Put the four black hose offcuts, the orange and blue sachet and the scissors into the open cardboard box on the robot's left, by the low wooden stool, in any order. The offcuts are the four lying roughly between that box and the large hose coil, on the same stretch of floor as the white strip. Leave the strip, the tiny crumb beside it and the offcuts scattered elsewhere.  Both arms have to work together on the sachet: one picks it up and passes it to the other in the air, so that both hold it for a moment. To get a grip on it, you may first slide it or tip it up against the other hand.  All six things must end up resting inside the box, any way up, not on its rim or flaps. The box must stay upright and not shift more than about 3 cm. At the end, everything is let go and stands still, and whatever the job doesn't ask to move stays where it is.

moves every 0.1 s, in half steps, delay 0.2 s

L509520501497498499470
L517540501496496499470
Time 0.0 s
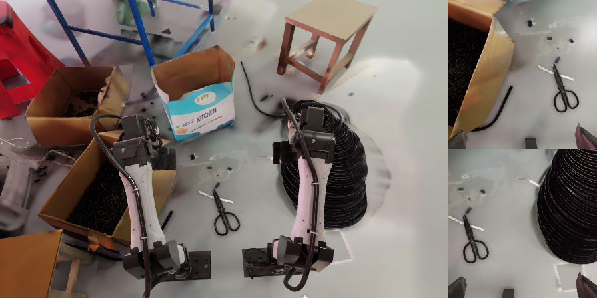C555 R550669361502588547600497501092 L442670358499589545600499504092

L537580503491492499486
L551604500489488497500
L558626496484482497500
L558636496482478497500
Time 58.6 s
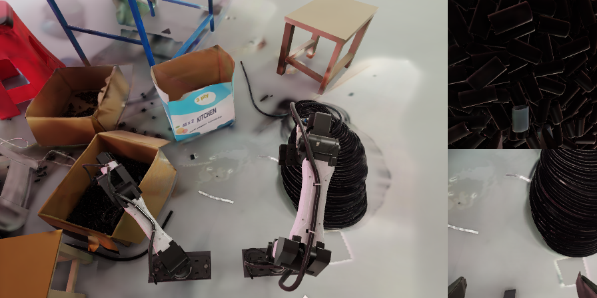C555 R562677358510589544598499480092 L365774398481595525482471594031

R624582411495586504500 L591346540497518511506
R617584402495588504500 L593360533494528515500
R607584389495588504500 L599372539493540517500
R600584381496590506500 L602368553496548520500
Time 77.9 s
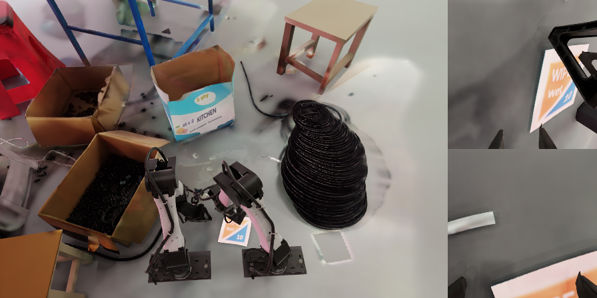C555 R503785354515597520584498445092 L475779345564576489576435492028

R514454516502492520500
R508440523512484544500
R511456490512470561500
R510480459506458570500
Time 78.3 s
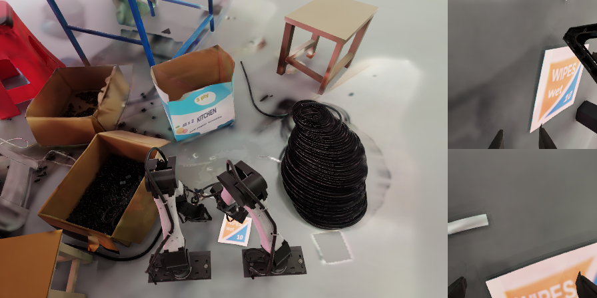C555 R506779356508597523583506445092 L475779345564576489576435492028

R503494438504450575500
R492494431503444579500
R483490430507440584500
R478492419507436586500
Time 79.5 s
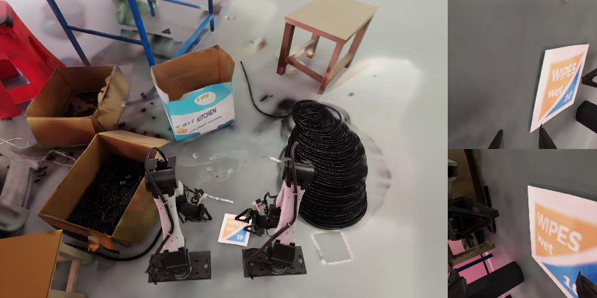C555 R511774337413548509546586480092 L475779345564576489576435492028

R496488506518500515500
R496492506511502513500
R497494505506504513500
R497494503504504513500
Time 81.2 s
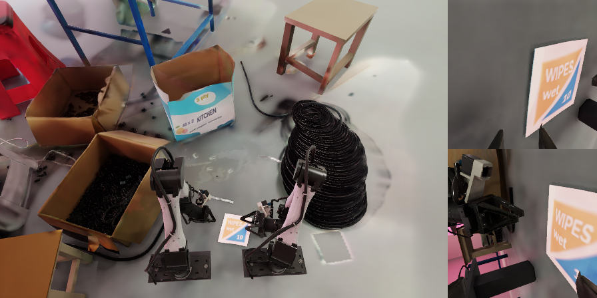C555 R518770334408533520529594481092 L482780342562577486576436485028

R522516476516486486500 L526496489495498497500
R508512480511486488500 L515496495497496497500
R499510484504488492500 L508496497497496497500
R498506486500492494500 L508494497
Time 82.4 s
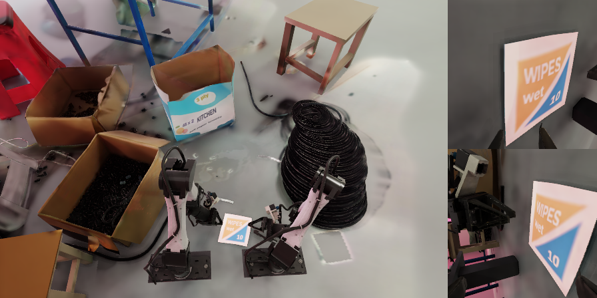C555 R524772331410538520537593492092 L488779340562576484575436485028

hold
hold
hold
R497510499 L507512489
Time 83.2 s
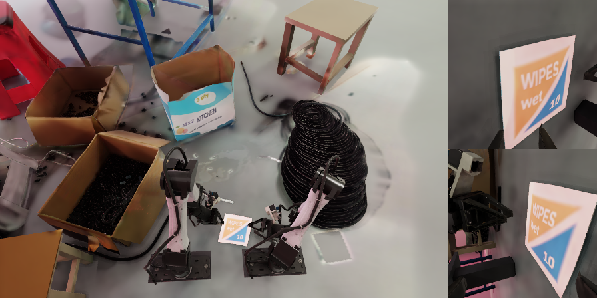C555 R523774331410539521538592493092 L490780341563577486575436482028

R503534508 L498546482492498501500
R503524509 L498532488494500500500
R503514508 L499522492494500500500
R503508508 L500514500
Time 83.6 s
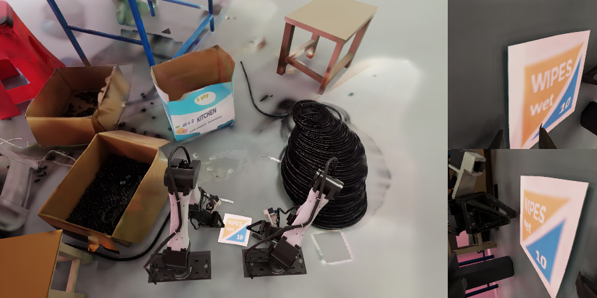C555 R522779329410538520537593491092 L490785337562576484575436484028

R503508508 L499514498
R500508506 L499514496
R500506506 L499514496
R502504506 L499510496
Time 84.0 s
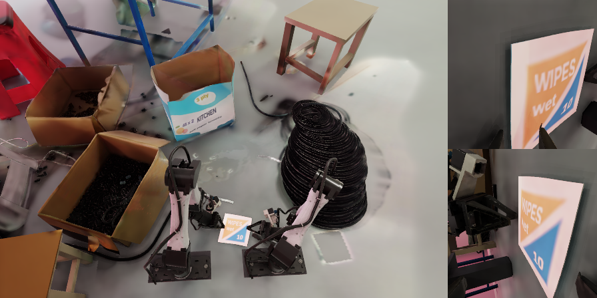C555 R522779330410538520537593491092 L490786338563576484575435484028

R504504505 L498506501
R501504504 L497506499
L496506499
L495506497
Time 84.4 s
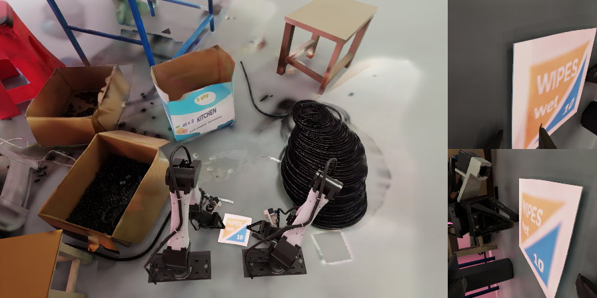C555 R522779330409536522535593490092 L490786338564575483574434485028

L495506497
L495504497
L495504497
L495504497
L496504499
L495504497
R492502501 L497502499
R482502504 L499500498
R478500503
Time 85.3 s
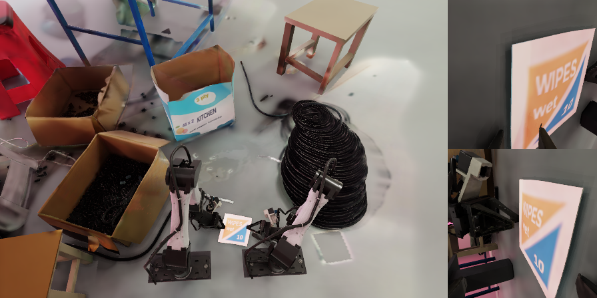C555 R522779330409536522535593491091 L490786338564575483574434485028

R477500501
R482500497493498498500
R487500494492498496500
R491500492492496496500 L503496497
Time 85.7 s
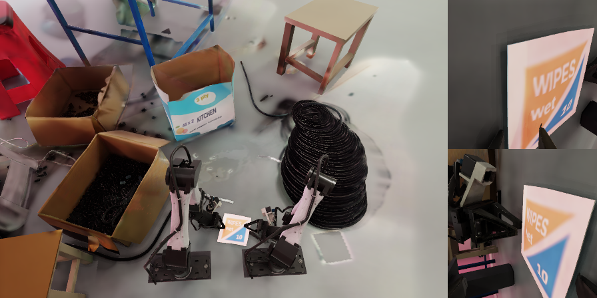C555 R519779333409534524534594493091 L490786338564575483574434485028

R492500490495494497500 L505494496
R492502490495494497500 L509494495
R494502489496494495500 L511494494
R494502489496494495500 L511494494
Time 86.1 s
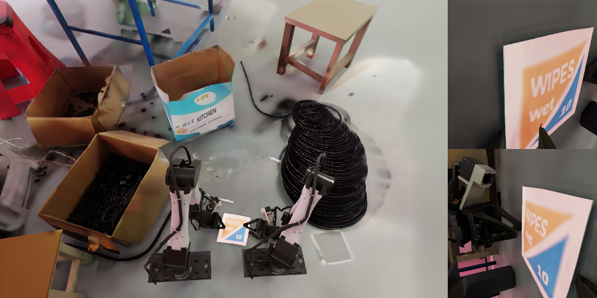C555 R519779333410535524534594491091 L490786338564575483574434485028

R494502487496494495500 L511494494
R494502487497494497500 L509496495
R494502487497494497500 L509496495
R494502487496492495500 L509496495
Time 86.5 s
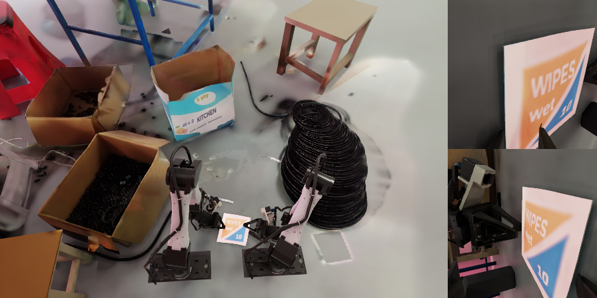C555 R518779333410535525534594491091 L491787338563576483574435485028

R494502487497492497500 L509496495
R494502487497494497500 L509496495
R494504489496494495500 L509496495
R494504489496492495500 L509496495
R494502487497494497500 L509496495
R494502487497494497500 L509496495
R494502489496492495500 L509496495
R494502487496492495500 L509496495
R494502489497494497500 L513496494
R494502489497494497500 L515496493
R494502487496492495500 L518496492
R494502489496492495500 L520496491
R494502487497494497500 L522496491501502502500
R494502489497494497500 L524494490
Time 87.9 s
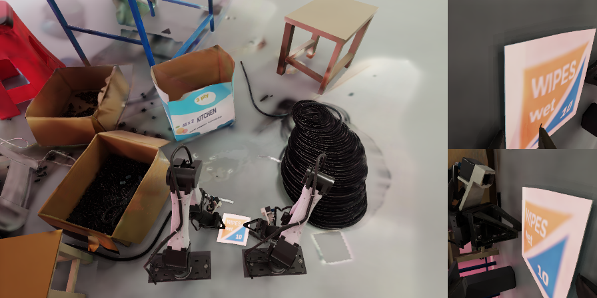C555 R518779333410535525534594491091 L491787338562576484575436486028

R494502489497492497500 L526488489499502503500
R494502487496492495500 L526480489499504503500
R494504489496494495500 L528470489501504504500
R494502489497494497500 L530458490501502502500
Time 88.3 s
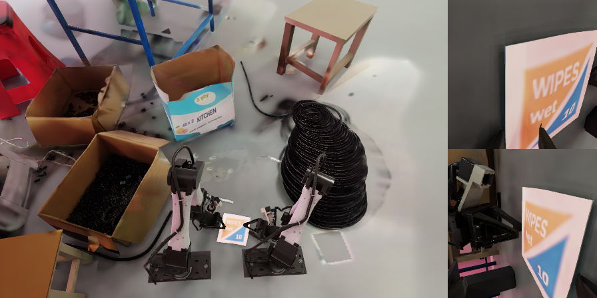C555 R518779333410535525534594491091 L491787338558580484579440485028

R494502487497494497500 L532444489501500502500
R494502487496494495500 L536432494502498499500
R494502487496494495500 L542428494501498497500
R494502487494494496500 L547428495503496495500
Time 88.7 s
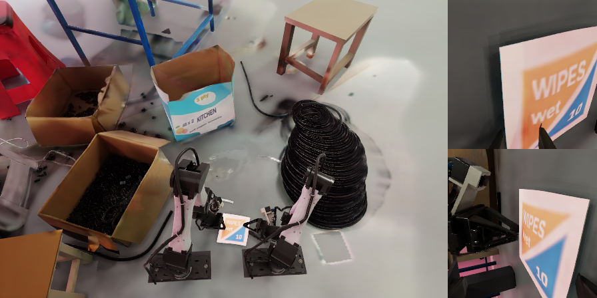C555 R518779333410535525534594491091 L491784337547587485585451482028

R496502487495494497500 L549434494502496493500
R496502487497494497500 L551436494501496491500
R496502489496494495500 L546450491498498486500
R496504489498494494500 L544458492496498482500
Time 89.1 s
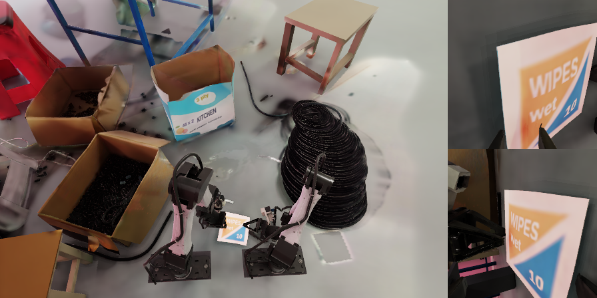C555 R518779333410535525534594491091 L492778336537592487590461481028

R496502489497494497500 L542464493497498478500
R494502489497494497500 L540466495497500478500
R496502489497494497500 L540466493497500478500
R496502489496492495500 L540466493497500478500
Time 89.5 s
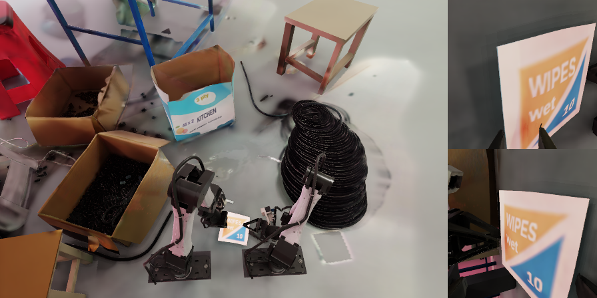C555 R518779333410535525534594491091 L493777336536593488591462481028

R496504489496492495500 L538470494497502478500
R496504489496494495500 L535476493495502478500
R497504491498494494500 L533482491495502478500
R496502489497494497500 L533482491495502478500
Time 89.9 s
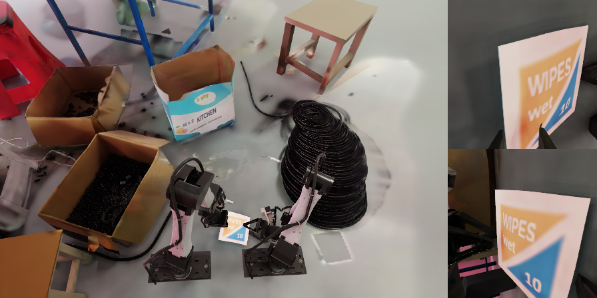C555 R518779333410535525534594491091 L493775337536593489591462481028

R496502489497494497500 L530484490493502479500
R496502489496494495500 L530484490494502481500
R496504489498494494500 L530484490496502480500
R496502489497494497500 L531484492496502480500
R496502487497494497500 L531486492494504481500
R496502489496494495500 L529486493494504481500
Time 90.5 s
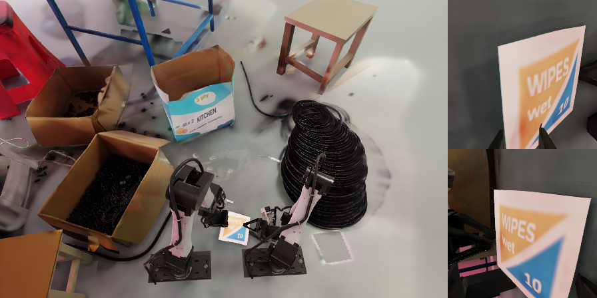C555 R518779333410535525534594491091 L494775337537592489591462482028

R496504489498492494500 L529486493496504480500
R496502487497494497500 L531486492494502481500
R496502489497494497500 L529486493494502481500
R496504489496494495500 L529486493494504481500
R496504489498494494500 L529486493494504481500
R496502489496494495500 L529486493496504480500
R494502487497494497500 L537478490496502487500
R496502489497494497500 L542468488497502492500
R496502489497494497500 L549458488499502498500
R496504489496492495500 L553456489498502501500
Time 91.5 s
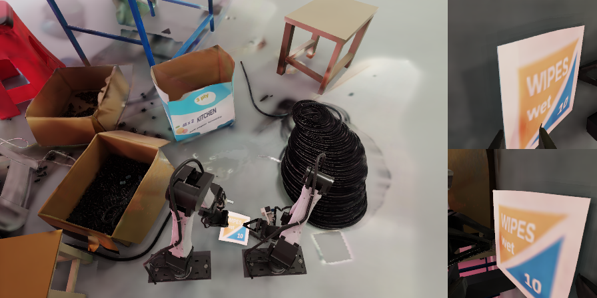C555 R518779333410535525534594491091 L494774336536593490591463482028

R496504489496492495500 L550462492497502497500
R496504489498494494500 L548470499498502494500
R497504491499494496500 L544478505499502490500
R494502489497494497500 L539482508500502487500
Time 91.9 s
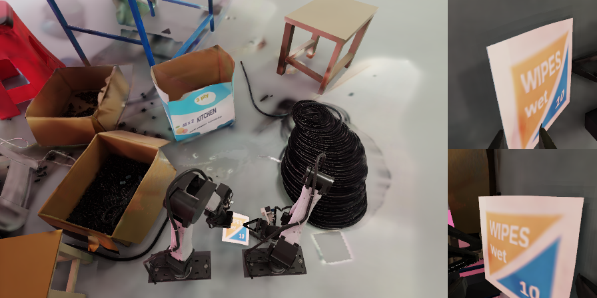C555 R518779333410535525534594491091 L497769334527596490594472481028

R496502489497494497500 L535486510499502485500
R496502489496494495500 L535486512499504485500
R496504489496492495500 L533486512499504485500
R496502487496492495500 L533486512499504485500
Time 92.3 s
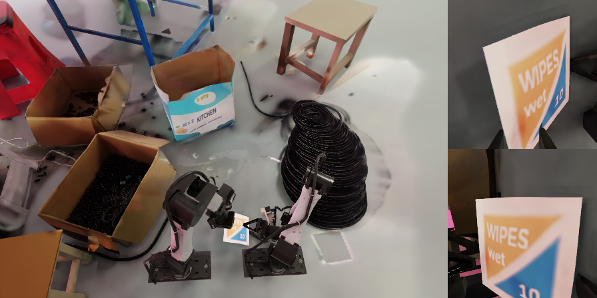C555 R518779333410535525534594491091 L497768333526596490595473482028

R496504489496494495500 L533488512499504485500
R497504491499494496500 L533488512499504485500
R494502489497494497500 L533488512499504485500
R496502489497494497500 L533488512499504485500
R496502489496494495500 L533488512499504485500
R496504489496492495500 L533488512499504485500
R496502487496494495500 L533488512499504485500
R496502489496494495500 L537484511500504487500
R496502489497494497500 L539482510500504487500
R496502489497494497500 L541480510501504489500
R496502489497494497500 L543480509503504489500
R496504489498494494500 L542480512503504489500
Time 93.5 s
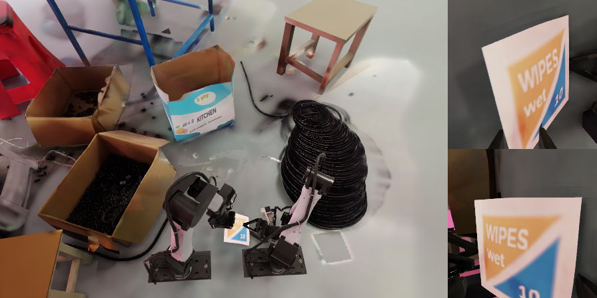C555 R518779333410535525534594491091 L498768333525596490595474482028

R496504489498494494500 L537482511501504489500
R496502487497494497500 L532486513501502489500
R496502489497494497500 L528490514501502489500
R496502489496494495500 L525490513501502491500
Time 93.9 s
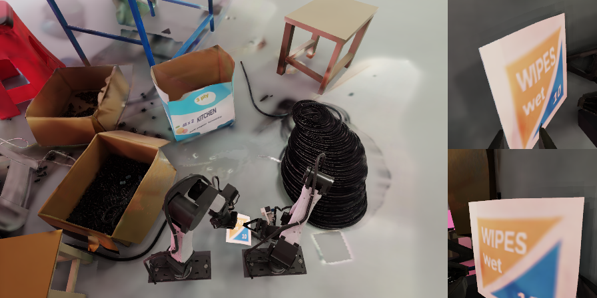C555 R518779333410535525534594491091 L500766332525596490595474481028

R497502491497494497500 L523490513501502491500
R494502489497494497500 L524490515501502491500
R497502491497494497500 L521492514501502491500
R496502489497494497500 L521492514501502491500
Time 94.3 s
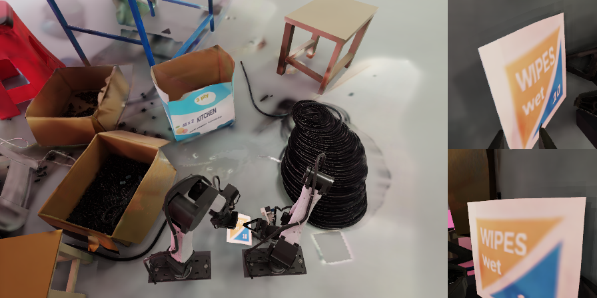C555 R518779333410535525534594491091 L501766332525596490595473481028

R497502491499494496500 L516496511502502493500
R497502491499494496500 L515496512503502495500
R497502491499494496500 L512498511
R497502491499494496500 L508498510
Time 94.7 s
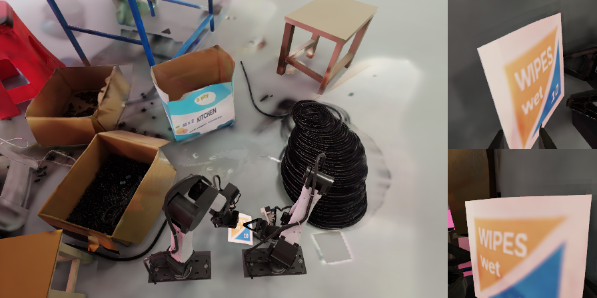C555 R518779333410535525534594491091 L502765333527596489594471481028

R497502491497494497500 L501502508
R497502491499494496500 L496504506
R497502491499494496500 L491506505
R497502491499494496500 L489506504
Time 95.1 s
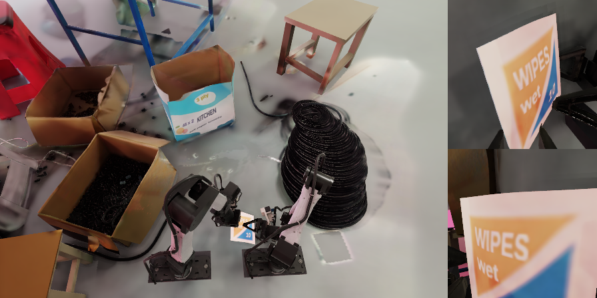C555 R518779333410535525534594491091 L505764333531594489593467481028

R497502491499494496500 L489506504502500506500
R497502491499494496500 L488506502
R497502492499496496500 L488506502
R499502492499496496500 L488506502
R499502490497496497500 L490506501
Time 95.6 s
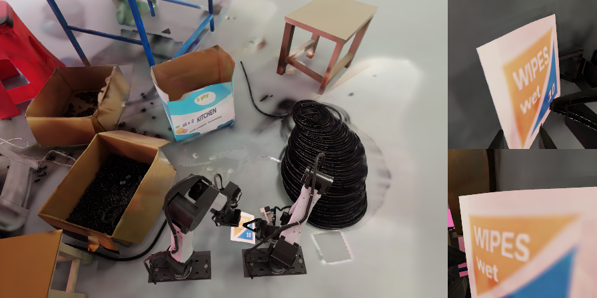C555 R518779333409535524534594492091 L505764334531594489592467480028

R499502490497496497500 L490506501
R499502492497496497500 L492506501
R499502492497496497500 L494518506499500496500
R499502492499496496500 L497532511499500490500
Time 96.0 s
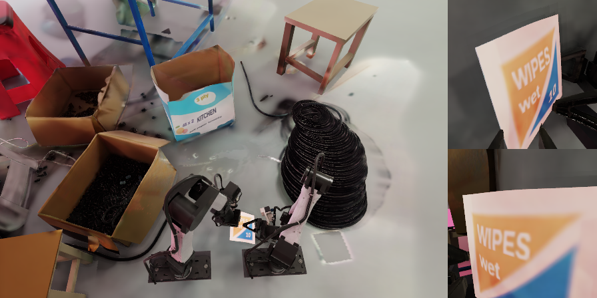C555 R518779333409535524534594492091 L504765334530595490593469480028

R499502492 L485550507495500491500
R499502492 L475560495492500494500
R499502492 L471564489491500497500
R499502492 L469564483491502499500
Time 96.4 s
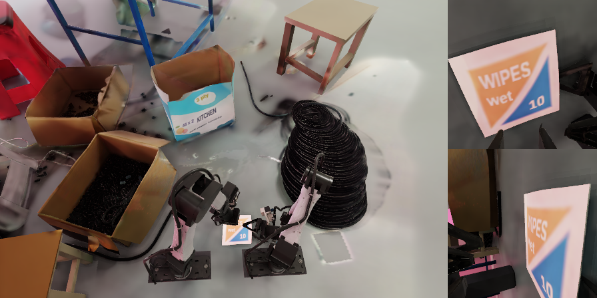C555 R518779333409535524534594492091 L504772338533594493592466479028

R499502492 L446564490491502490494
R499502492 L422562500488502483494
R499502492 L436550496489502485488
R499502492 L473536488493508485488
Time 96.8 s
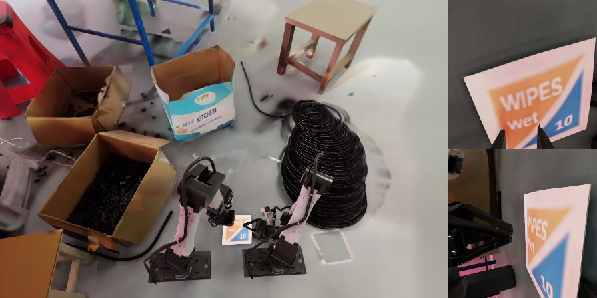C555 R518779333409535524534594492091 L495783341535593491592464483023

R499502492 L514518491500510487490
R499502492 L526510489499508490493
R497498497494496481500 L516510486497504497495
R493492504489496466500 L506512485
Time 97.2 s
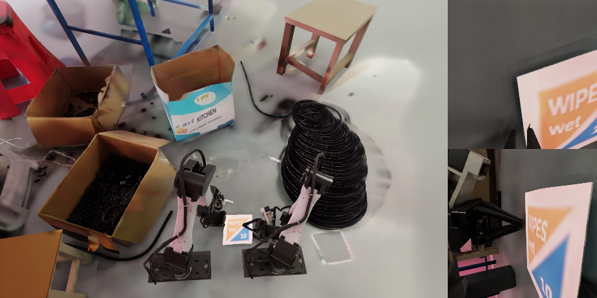C555 R518779333409535524534594492091 L493787341542590489588457481003

R497490503482500472494 L499512484495500504500
R504490505477508489494 L494512483495498504500
R501488497480512502488 L494512483495498504500
R498484501490510508488 L494512483495498504500
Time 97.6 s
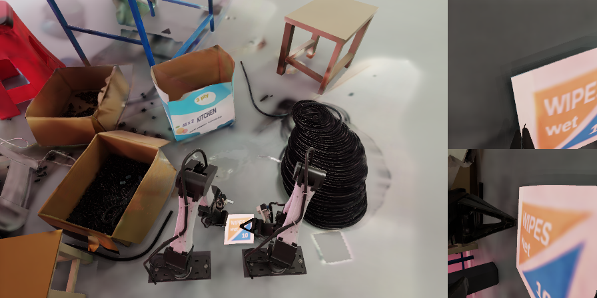C555 R517780333415550518551586496087 L494787341543590489587456480000

R499480504496510508488 L494512483493498504500
R498478507499510509488 L492512482494498506500
R494476508499508511488 L492512482494498506500
R495478510502508512488 L491512480494498506500
